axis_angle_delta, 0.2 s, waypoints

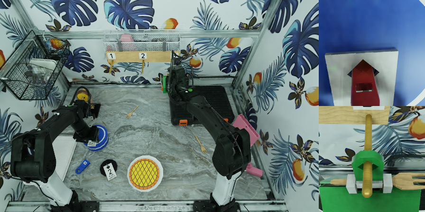R 520 -140 298, 90 -2 -44, -1 -100 2, 47. L 308 283 74, -1 -11 -99, -2 -99 11, 53. Camera -127 -58 898, 63 0 -78, -1 -100 0

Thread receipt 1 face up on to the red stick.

right gripper: 4.8
left position: 0.0 0.3 -0.1; rotation: 0.89 0.29 -0.36 1.4; gripper: 5.4
